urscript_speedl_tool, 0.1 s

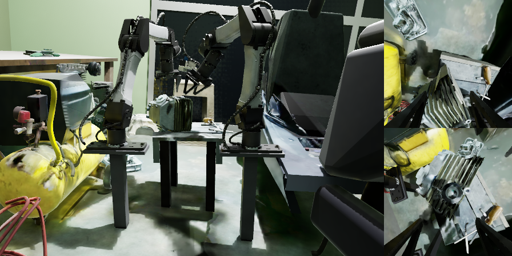R -4 156 1227, -55 83 12, 41 15 90, 93. L -108 168 1372, 4 99 12, 98 -6 17, 74. Camera 328, 0 25 97, 100 0 0

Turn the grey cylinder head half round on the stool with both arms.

speedl(in_tool([-0.051, 0.004, 0.076, 0.00, 0.00, 0.00]), a=5) # right
rq_move(0) # right
speedl(in_tool([-0.019, -0.016, 0.077, 0.02, -0.02, -0.02]), a=5) # left
rq_move(53) # left
